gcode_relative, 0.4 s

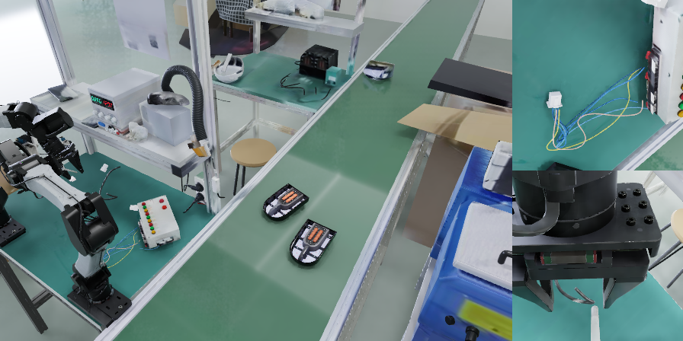R 132 -12 316, 73 50 -47, 68 -63 38, 24. L 204 37 228, 13 -41 -90, 70 -60 38, 47. Camera -316 -1040 1018, 67 43 -60, 54 -84 1

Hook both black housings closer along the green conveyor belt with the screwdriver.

T1 G91 G1 X8.9 Y5.8 Z-10.5 A0.0 B0.0 C0.1 S0.0
T2 G91 G1 X0.0 Y0.0 Z0.0 A0.0 B0.0 C0.0 S47.9
